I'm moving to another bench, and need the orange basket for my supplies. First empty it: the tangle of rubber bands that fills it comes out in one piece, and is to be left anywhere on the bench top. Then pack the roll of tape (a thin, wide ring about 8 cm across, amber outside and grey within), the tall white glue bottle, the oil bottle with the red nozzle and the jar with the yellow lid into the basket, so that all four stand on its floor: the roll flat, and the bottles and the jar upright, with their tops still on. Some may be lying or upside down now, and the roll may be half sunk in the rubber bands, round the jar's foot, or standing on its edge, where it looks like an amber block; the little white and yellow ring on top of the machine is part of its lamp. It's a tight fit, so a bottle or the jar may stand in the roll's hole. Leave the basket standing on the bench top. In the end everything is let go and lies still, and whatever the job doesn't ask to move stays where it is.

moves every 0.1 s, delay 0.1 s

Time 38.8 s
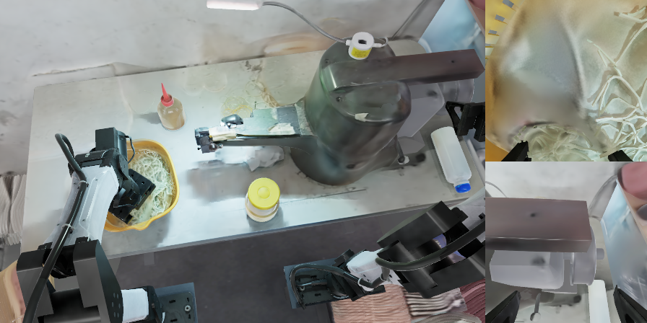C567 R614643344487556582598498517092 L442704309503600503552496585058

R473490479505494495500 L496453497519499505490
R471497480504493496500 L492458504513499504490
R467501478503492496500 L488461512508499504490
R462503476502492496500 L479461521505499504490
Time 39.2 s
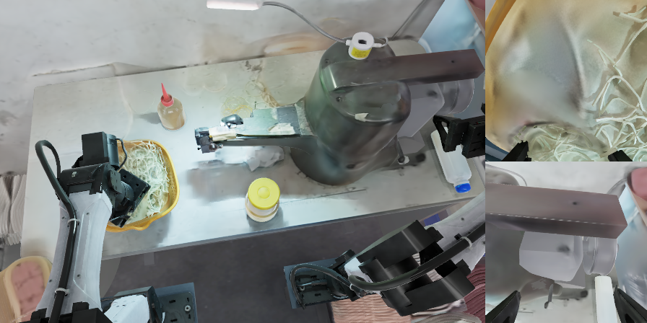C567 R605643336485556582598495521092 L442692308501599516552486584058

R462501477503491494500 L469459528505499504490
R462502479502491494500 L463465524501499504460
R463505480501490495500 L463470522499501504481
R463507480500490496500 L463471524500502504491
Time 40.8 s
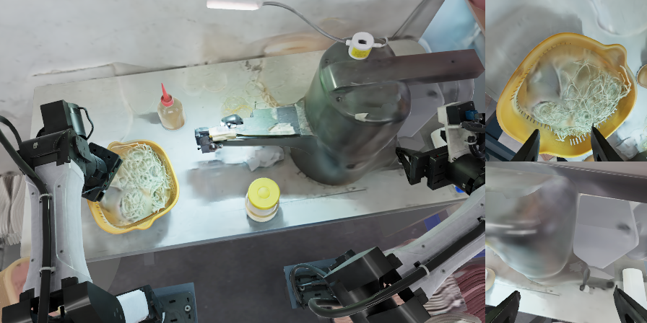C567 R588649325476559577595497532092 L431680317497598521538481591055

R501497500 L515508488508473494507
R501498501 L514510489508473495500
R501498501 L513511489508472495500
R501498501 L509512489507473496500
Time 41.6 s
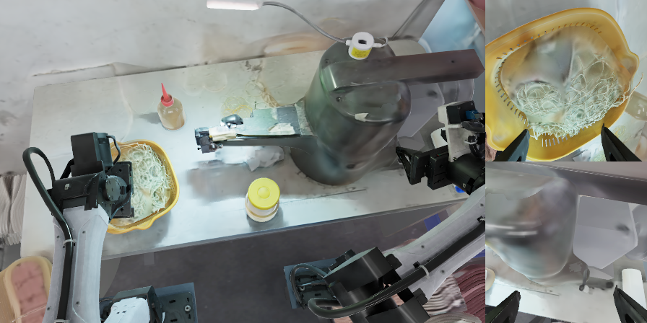C567 R588648325476559577595496532092 L439685313493593535491465593068

L498508495504487501500
L499510494504486501500
L498510494505486500500
L498507494503490501500
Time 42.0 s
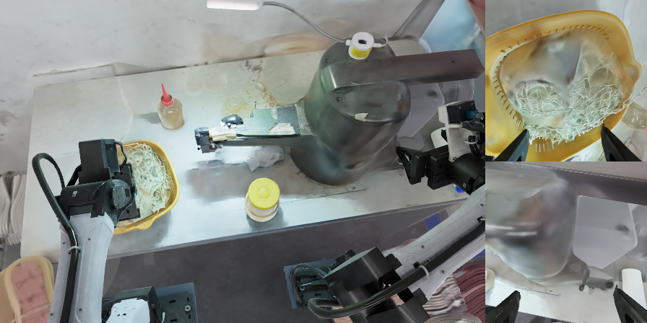C567 R589648325476559577595496532092 L439688313489592538479461590068

L498505494501493501500
L498502496501497502500
L498503496
L498502496
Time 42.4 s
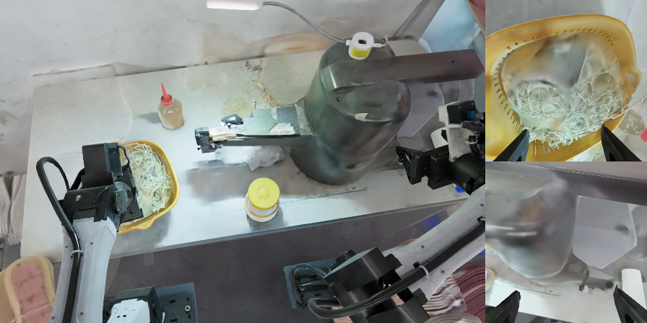C567 R589648325476559577595496532092 L439689312488591539473459587068

L499502496
L499501497
L499501498
hold
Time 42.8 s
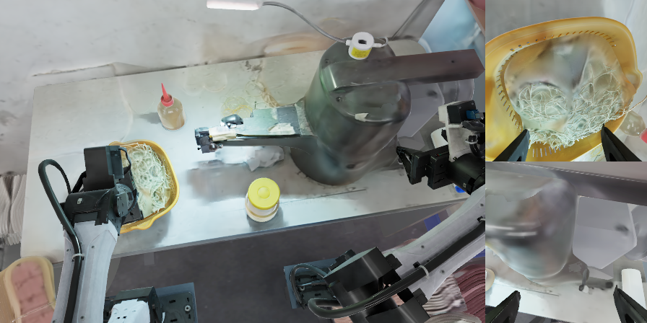C567 R589648325476559577595496532092 L439689311486591539473459587068

hold
hold
hold
L502513500494501499500
L503524499489501499500
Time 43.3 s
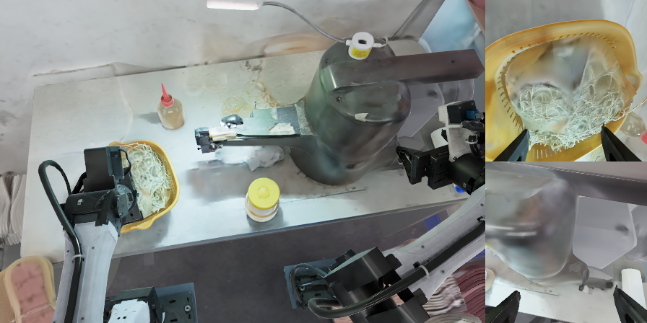C567 R589648325476559577595496532092 L439689311485591539473459587068

L503528499487501499500
L502526498488501499500
L501521498490500499500
L500519497491500499500
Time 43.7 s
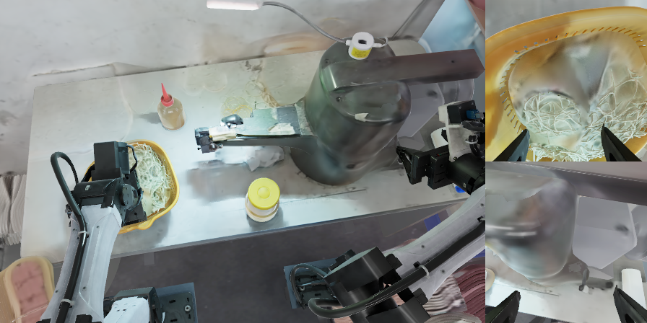C567 R589648325476559577595496532092 L440697311487595528474470592068

L500516498492500499500
L500511498494500499500
L499510500496499500500
L499509502497499500500
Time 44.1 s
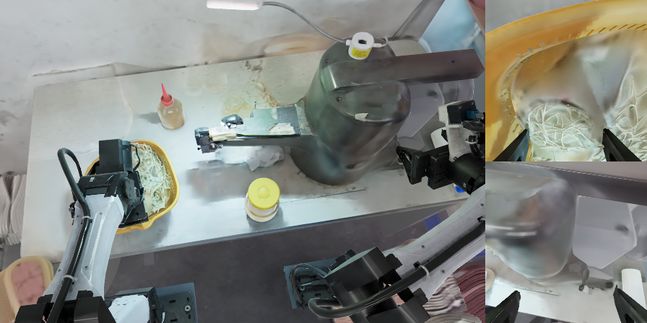C567 R589648325476559577595496532092 L440701310488597521474476594068

L498511503496499500500
L498512501495499499500
L498510502496499499500
L498506501
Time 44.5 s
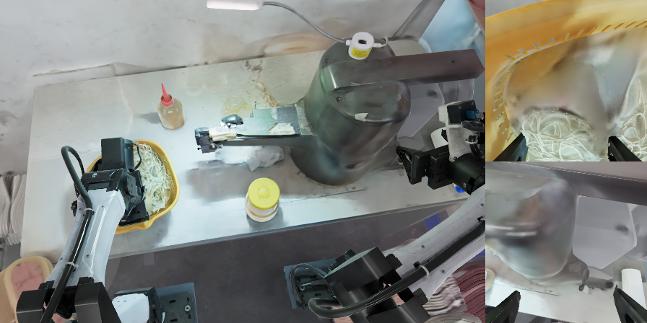C567 R589648325476559577595496532092 L439704311488597519474479594068

L499504500
L499503500
L499503500
L499503500
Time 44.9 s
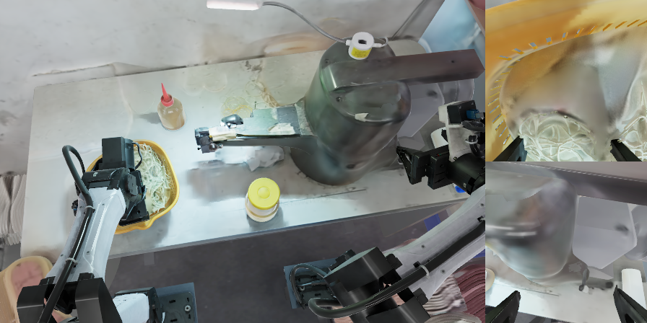C567 R589648325476559577595496532092 L439704312488598518474479594068

L499502500
hold
hold
hold
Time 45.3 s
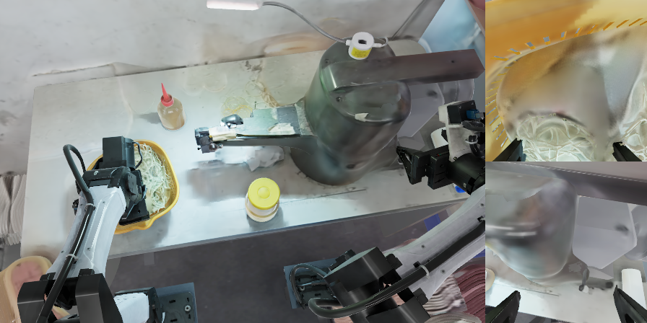C567 R589648325476559577595496532092 L439705312488598518474480594068

hold
hold
hold
hold
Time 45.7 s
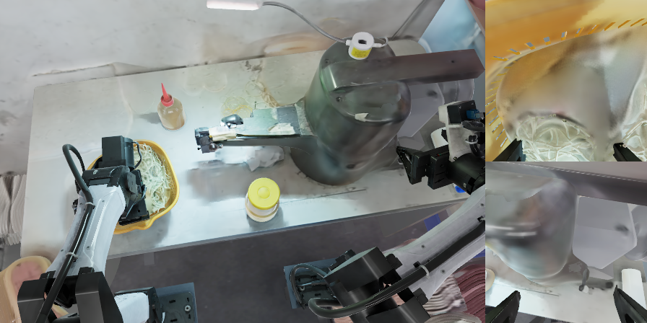C567 R589648325476559577595496532092 L439705312488598517473480594068

hold
L500499500501500501460
L500499500501500501460
L500499500501500501460
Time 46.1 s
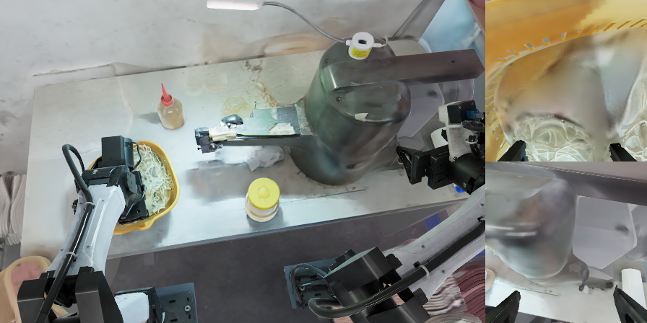C567 R589648325476559577595496532092 L439705312489598517473481594062

L500499500501500501460
L500499500501500501460
L500499500500500501460
L500482498507500501490
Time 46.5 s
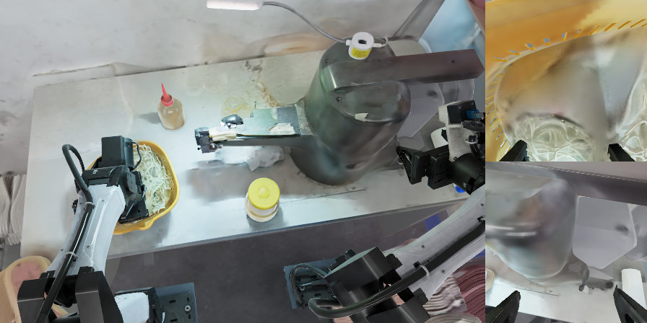C567 R589648325476559577595496532092 L439705312489598517473481594060

L500465497513500502490
L500468499513500502490
L500481501509500501490
L501496500
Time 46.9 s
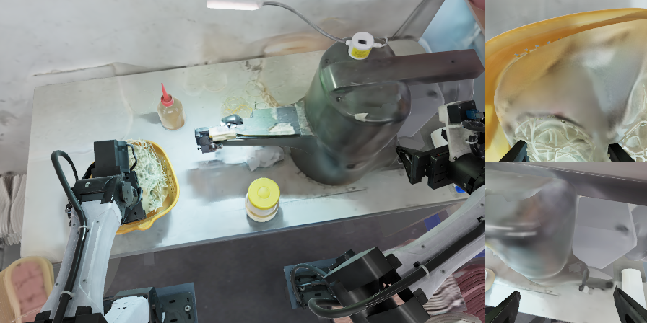C567 R589648325476559577595496532092 L439697311487595527473471592060

hold
hold
R499486499499500497500 L501483500507501501490
R499471499499500493500 L501467500514501501490
R492464495497500491500 L497461510513500501490
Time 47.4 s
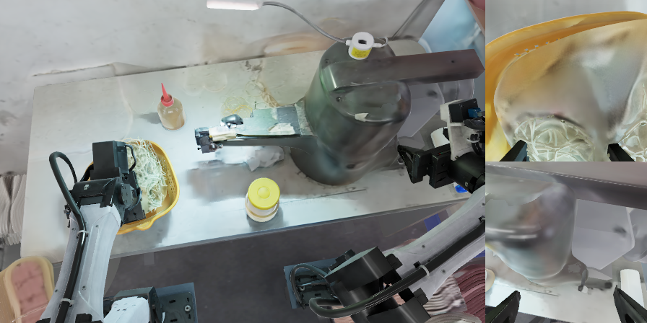C567 R589645325477559578595495532092 L439694311486594530473467590060

R485468492495499491500 L494464521509499500490
R476478487494499492500 L488471533501498499490
R472485484494499491500 L483475538497497499490
R466497481493499493500 L481479540495497498490
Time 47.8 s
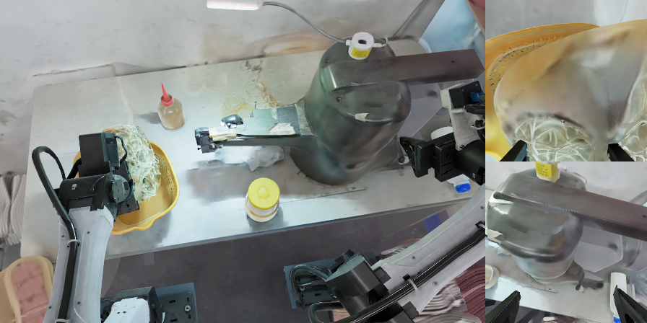C567 R583633323480562576593487535092 L437685316485592535471462588060

R465506479493499494500 L481480540495498498490
R464513479492499496500 L480481540496499498490
R464520480490499498500 L480482541497500498490
R464524481489499500500 L479486540497500498490
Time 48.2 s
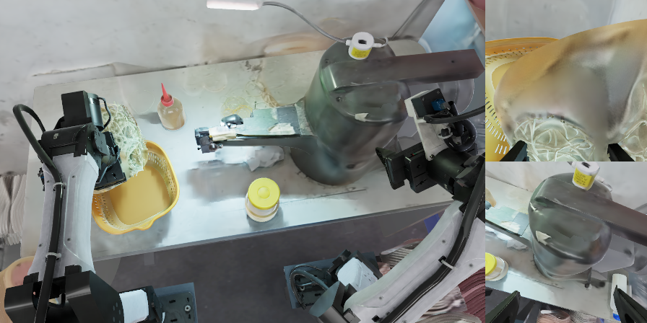C567 R569631317481564574589479541092 L430680327484596525466471589060

R467525483489500500500 L478488540497500498490
R469525486489501500500 L476491539497501497490
R470526488489502501500 L475492539497501497490
R473529492489504502500 L474497538498502497490
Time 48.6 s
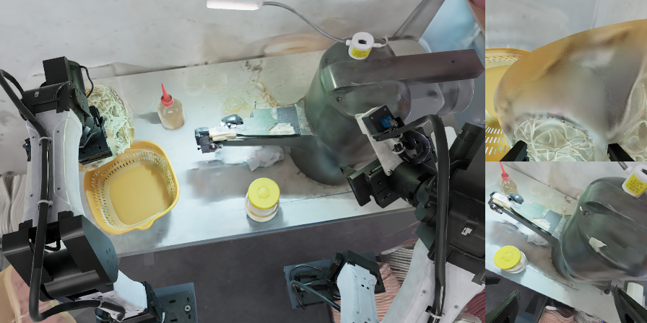C567 R554634312473567569582478553092 L422678338485597518463478590060

R476531496489506501500 L475500538498502497490
R478532500490508501500 L475507535498503497490
R481533504491509500500 L474512534498503496490
R483534506492509499500 L476520527497503496490
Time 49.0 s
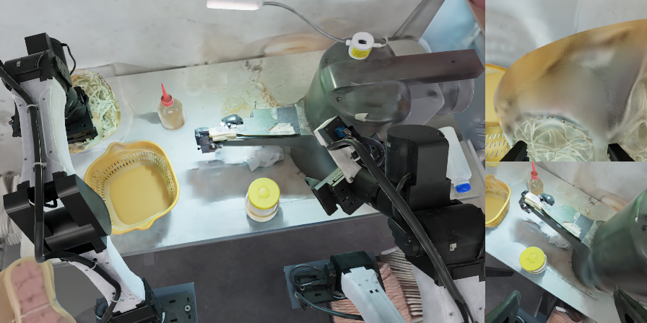C567 R539640310464571561576484563092 L413679348487598512462484591060

R482534507493508499500 L477526523497503495490
R481535507494506499500 L481532517496503494490
R479537507494504499500 L484535513495503494490
R479540507495503499500 L485537510494503493490
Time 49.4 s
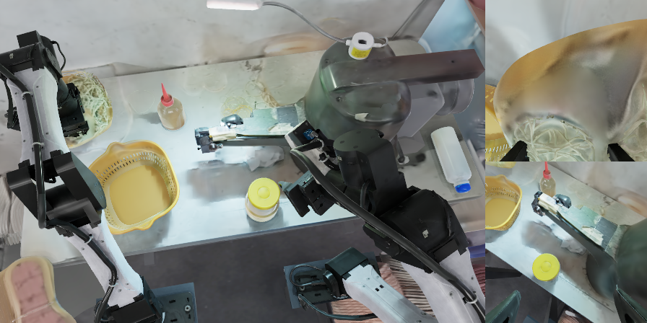C567 R528647311460572556575490566092 L405688355491599507462490592060

R479541506496501499500 L486537509494503492490
R482544503498500501500 L489536508497503494490
R484547501500499502500 L494535506499502495490
R491548499499500501500 L499528504501502497490
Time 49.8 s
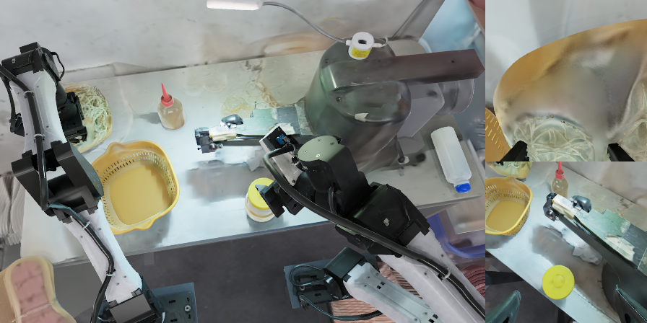C567 R518658313454571554572495569092 L400700356496600499462499593060

R497543498499500500500 L502525500499502496490
R500537499499500500500 L503521498499502496490
R501528498 L502512501500501497490
R502525497 L502509500500501497490
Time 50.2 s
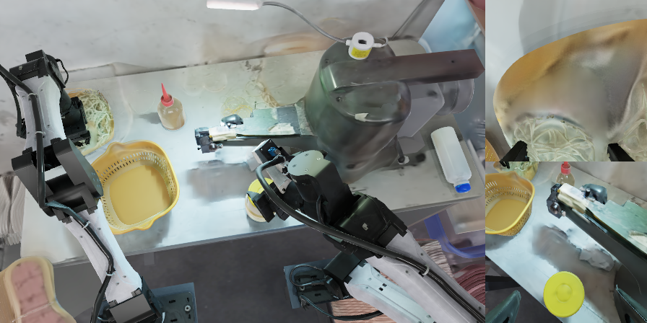C567 R515668313450568554571496570092 L400707357496600499463499593060

R503523498499500499500 L502506500500501497490
R503524498 L502506500500501497490
R504523497499500499500 L502506500500501497490
R504521498 L502506500500501497490
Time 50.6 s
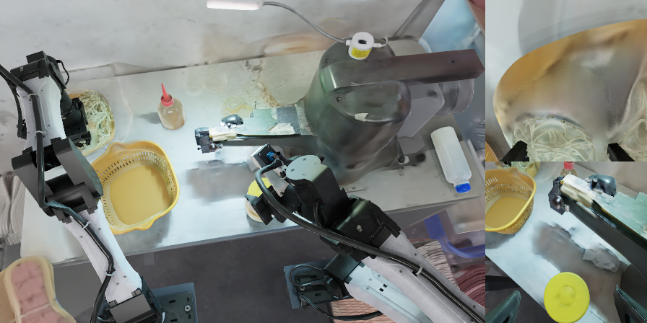C567 R514672313448567553570498571092 L400707357496600499463499593060

R504521498499500499500 L501505500500501497490
R504521498 L501505500
R505521498499500498500 L501505500
R506517499 L500504499
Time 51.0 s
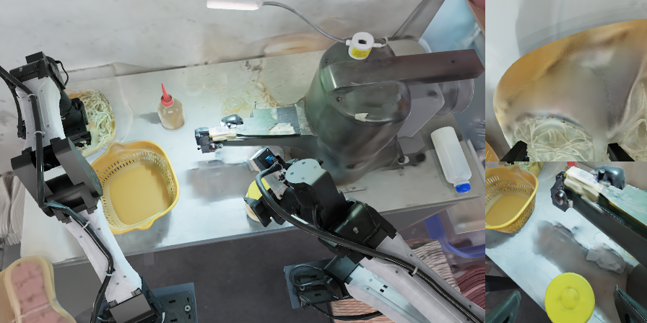C567 R514675313446567552569499572092 L400708357499600500464499593060

R506514499 L500503499
R506512499 L500503499
R506512500 L500503499
R506512500 L500503499
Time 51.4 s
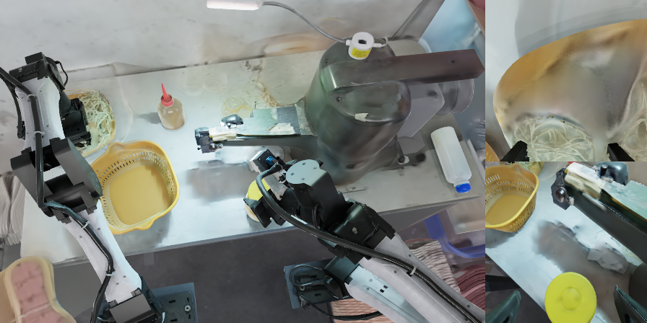C567 R513676313446566551569500573092 L400708357499600500464499593060

R507512500500501497500 L500503499
R506509500 L500502499
R504505500 L500502499
R502503500 L500502499
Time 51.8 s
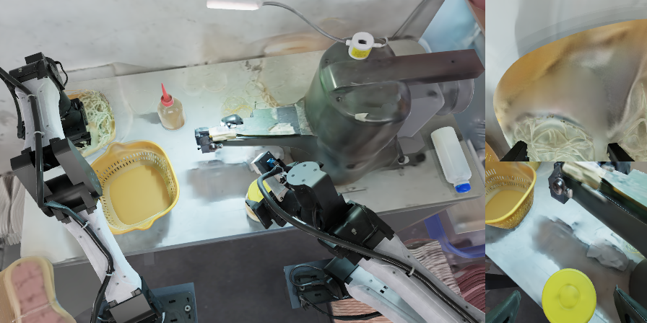C567 R515679312447567551569499572092 L400708357499600500464499593060

R502502501 L500502499
R501501501 L500502499
hold
hold
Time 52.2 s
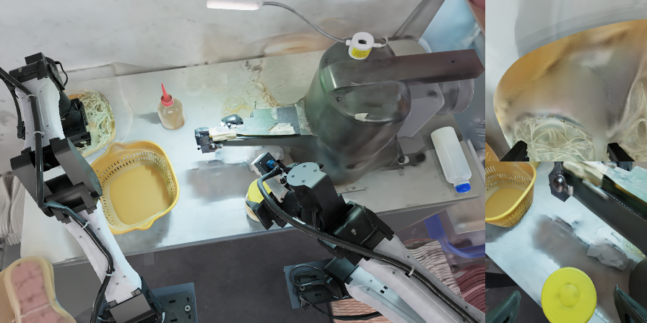C567 R515679312447568551569499573092 L400708357499600500464499593060

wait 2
L500501500499500500514
L500501500499500500510
L500501500499500500508
hold
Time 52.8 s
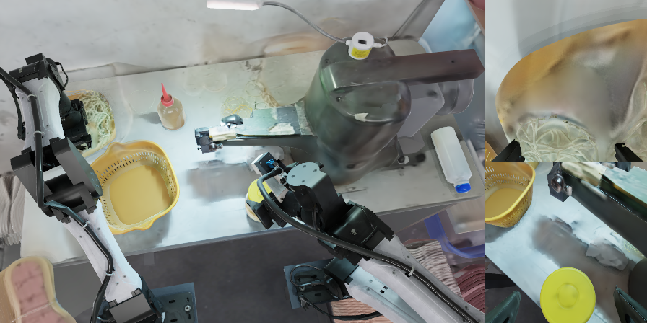C567 R515679313448568552569498572092 L401708356500600499464500593070

hold
hold
R501510500496501497500 L499486502503500502500
R502520501492501494500 L499472502506500503500
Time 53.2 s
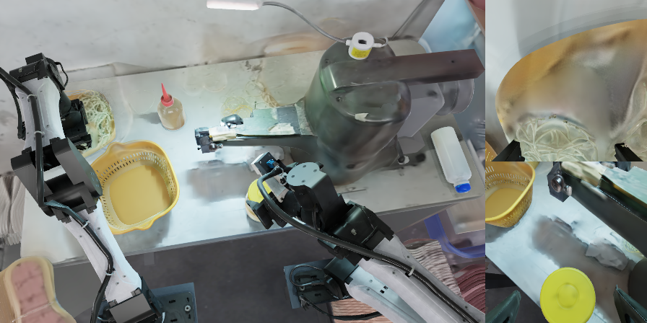C567 R515679313448568552569498572092 L400708356500600499464501593070

R502528501489501491500 L502458499509500504500
R502531500488501491500 L505444496511501505500
R501522498492501494500 L504444496511501505500
R501519498493500494500 L508439494513501505500
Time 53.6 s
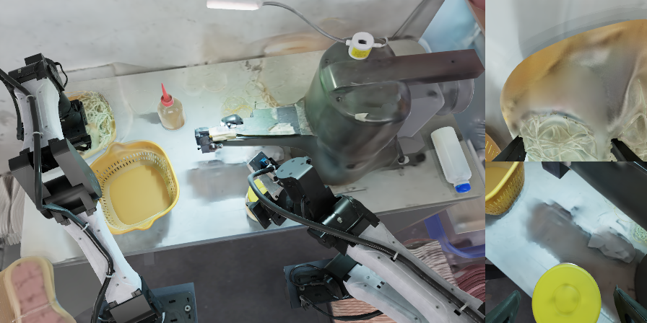C567 R515687313454577545569499572092 L401705355499600501464499593069

R501519499493500494500 L514443488513501504500
R500514499494500496500 L513454490511501503500
R500507499497500498500 L516455491511501502500
L519459491510501501500
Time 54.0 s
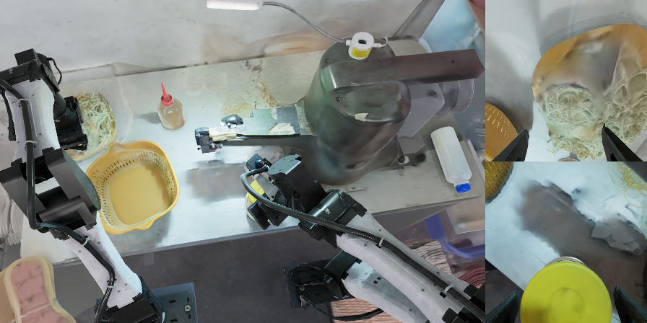C567 R515693313460583539570500572092 L403696352496600508464491593069

L521460489510501500500
L517462495510501500500
L515463496510501499500
L514466495509501499500
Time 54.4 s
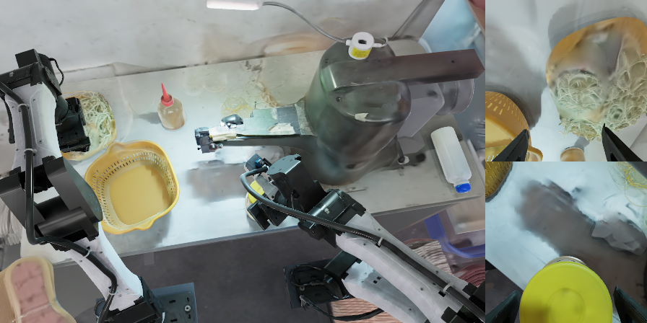C567 R516693313460583539570500572092 L406691349495599510465489593069

L515467494509501499500
L514466495510501499500
L514466497510501499500
L514467497510500499500
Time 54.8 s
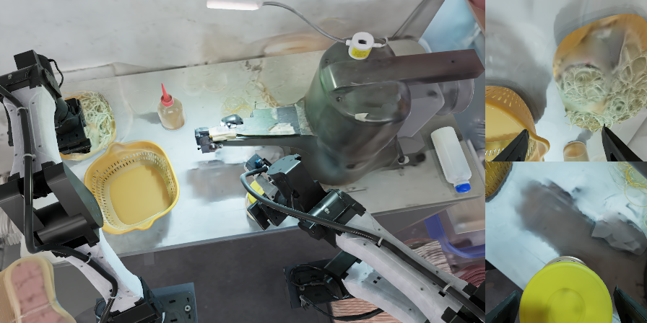C567 R516693313460583539570500572092 L408689347496599512465488593069

L514469496509500499500
L514469497509501499500
L511471498508501499500
L510473499508501500500
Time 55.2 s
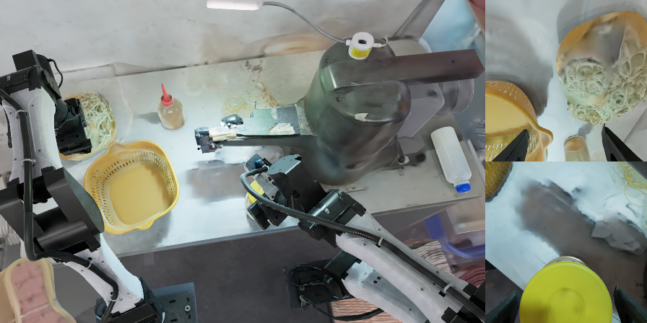C567 R516693313460583539570500572092 L410687346497599514465486593069

L510475499508501500500
L509475499507501500500
L509474500508501500500
L509474500508501500500
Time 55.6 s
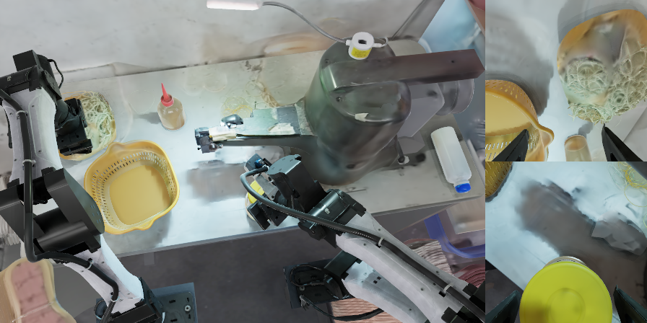C567 R516693313460583539570500572092 L410687346497599514465486593069

L507476499507500500500
L505483500505500500500
L502492500
hold
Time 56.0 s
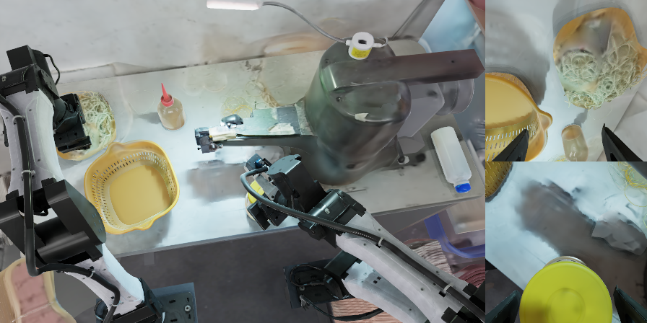C567 R516693313460583539570500572092 L412680346496598520465480592069

hold
hold
hold
R499500501500500500460
R500500501500500500460
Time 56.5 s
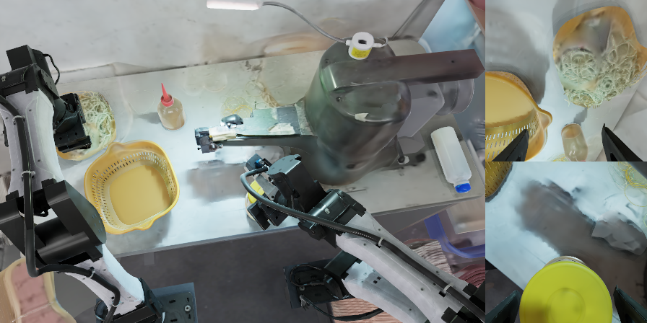C567 R516693313460583539570500572083 L412680346496598520465480592069

R500500500500500500460
R499500500500500500460
R500500500500500500460
R502485498504500504490
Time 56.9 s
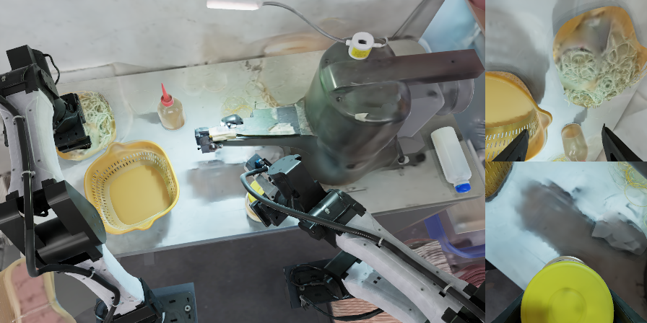C567 R516693313460583539570500572074 L412680346496598520465480592069

R505471495509500508490
R501459495513501510490
R498457496513501510490
R487462502509502507490
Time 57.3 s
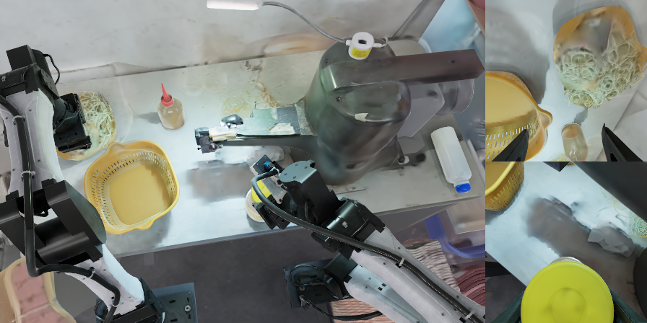C567 R517685311453575546570499572074 L412680346496598520465480592069

R478461508508503506490
R469465511506505506490
R466471513504506505490
R464475512502507505490
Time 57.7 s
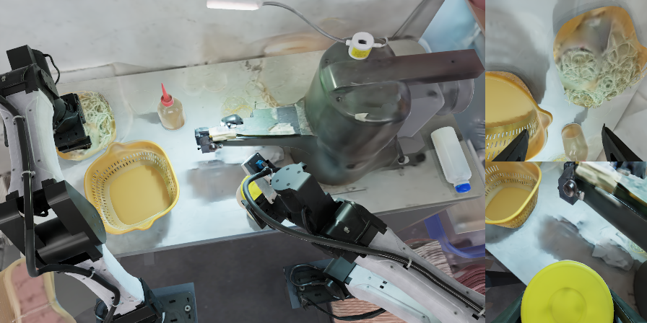C567 R509677311449570550569499572074 L412680346496598520465480592069

R463474512502507506490
R462473511502507507490
R462473511501506507490
R461472510501505508490
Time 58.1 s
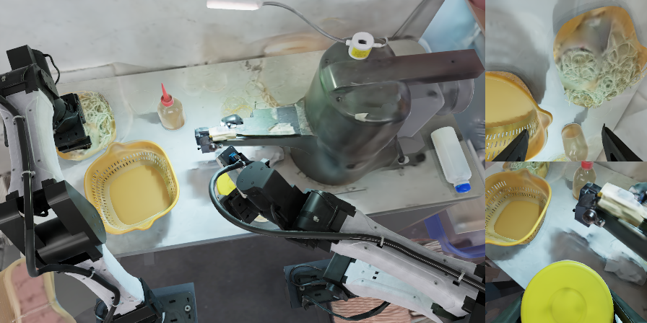C567 R497673312450571550571501570074 L412680346496598520465480592069

R460473509501504508490
R459474508501503508490
R459475508500502507490
R458476507500501507490
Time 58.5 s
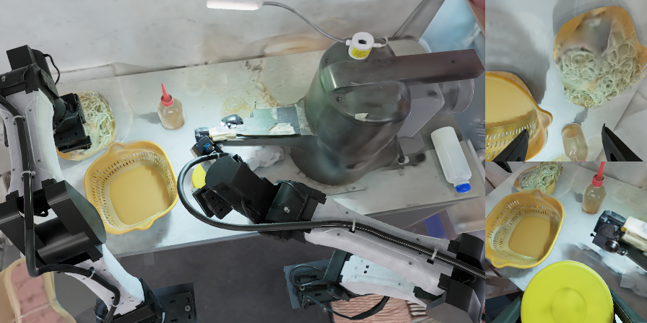C567 R484669314448569549572506569074 L412680346497598520465480592069

R457476506500500506490
R456479505500500505490
R456482505500499504490
R461491504500499501490
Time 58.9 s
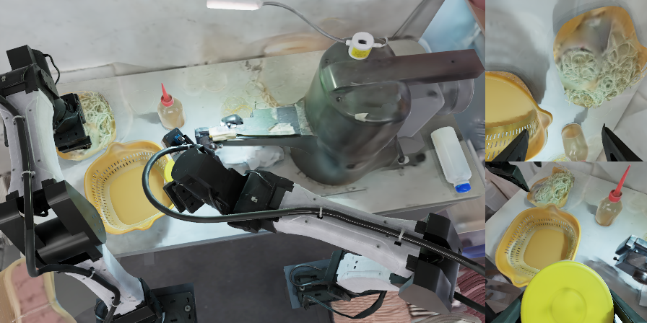C567 R471665315445569547571510569074 L412680346497598520465480592069

R467498503500499500490
R472500502500499499490
R481497502
R484495502502500500490
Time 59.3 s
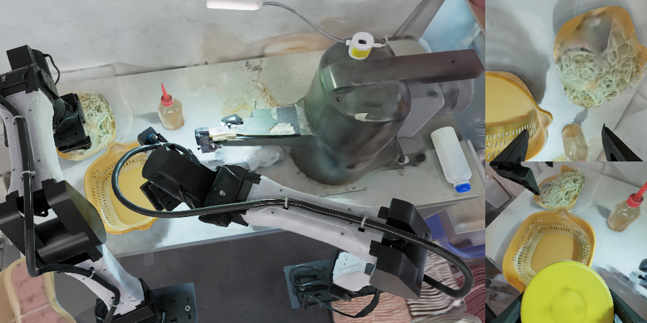C567 R461667315445571544570510571074 L412680346497598520465480592069

R485496502502500500490
R485497502502499499490
R486499502
R487497502502499499490
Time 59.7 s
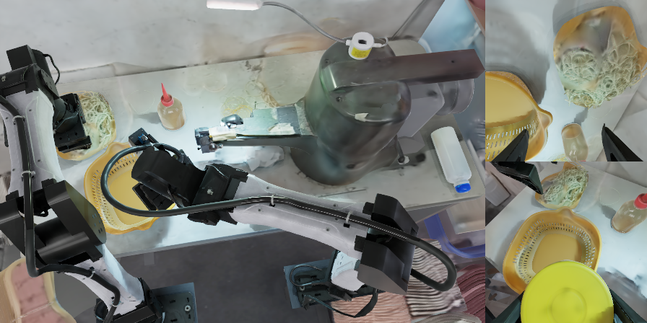C567 R458669315447572543570509571074 L412680346496598520465480592069

R487496502
R487496502502499499490
R488497501
R490495501
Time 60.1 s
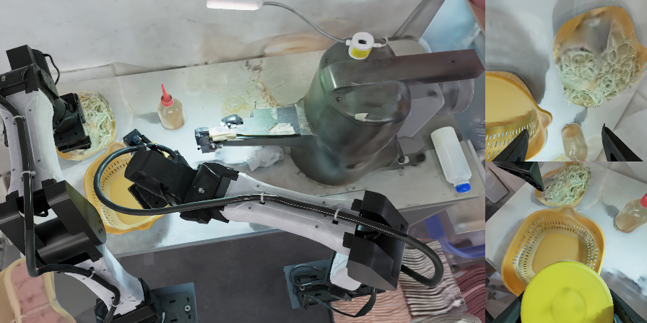C567 R456670315448574543570508571074 L412680346496598520465480592069

R492493501503500501490
R493491502503500501490
R494491502503500501490
R494492502503500501490
